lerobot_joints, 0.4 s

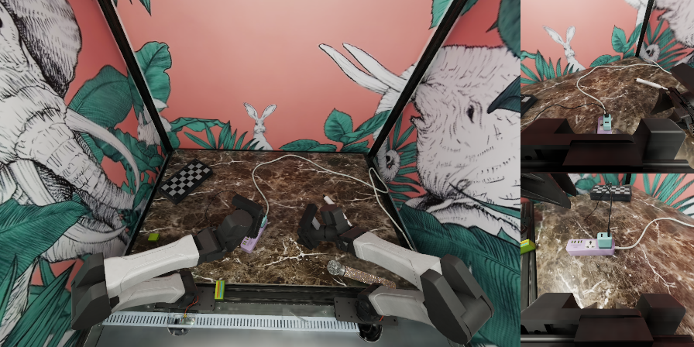R joints 33 73 31 -4 -24 -22, 223 -96 58, 31 69 -65, 91 -42 -2, 36. L joints -56 58 37 -7 -28 -12, 234 87 164, 82 -38 -42, -43 -90 -3, 40. Camera -134 48 852, 65 4 -76, 7 -100 1
{"right_j1.pos": 32.6, "right_j2.pos": 73.1, "right_j3.pos": 31.0, "right_j4.pos": -3.8, "right_j5.pos": -24.4, "right_j6.pos": -22.1, "right_grip.pos": 49, "left_j1.pos": -55.6, "left_j2.pos": 58.1, "left_j3.pos": 36.6, "left_j4.pos": -6.8, "left_j5.pos": -27.6, "left_j6.pos": -12.3, "left_grip.pos": 54}

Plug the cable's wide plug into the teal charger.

{"right_j1.pos": 32.6, "right_j2.pos": 73.1, "right_j3.pos": 31.0, "right_j4.pos": -3.8, "right_j5.pos": -24.4, "right_j6.pos": -22.1, "right_grip.pos": 48, "left_j1.pos": -55.8, "left_j2.pos": 58.1, "left_j3.pos": 36.9, "left_j4.pos": -7.1, "left_j5.pos": -27.9, "left_j6.pos": -12.5, "left_grip.pos": 54}
